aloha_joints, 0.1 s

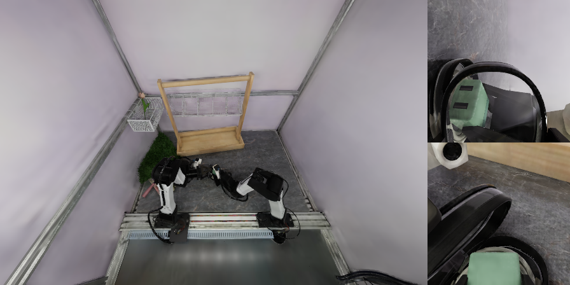R joints 56 117 40 50 17 9, 299 48 31, 73 53 -43, 59 -81 0, 39. L joints -10 117 28 64 66 -60, 298 94 57, 21 -96 -17, -5 -18 98, 71. Camera -103 50 884, 63 1 -78, -1 -100 -1
[-0.181, 2.045, 0.482, 1.118, 1.151, -1.043, 0.78, 0.984, 2.036, 0.693, 0.865, 0.305, 0.158, 0.43]

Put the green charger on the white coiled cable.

[-0.181, 2.045, 0.482, 1.118, 1.151, -1.043, 0.71, 0.984, 2.036, 0.693, 0.865, 0.304, 0.157, 0.57]
